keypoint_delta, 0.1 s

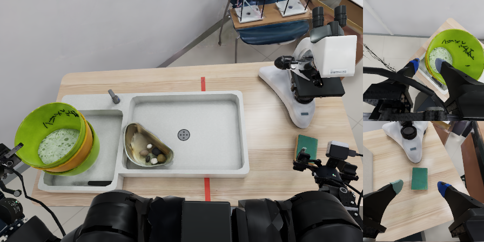R 359 748 224, 23 62 75, 96 0 -29, 82. L -537 571 187, -43 71 56, 75 -7 66, 37. Camera 864, -8 90 43, 100 9 0

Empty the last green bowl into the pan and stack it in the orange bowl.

done
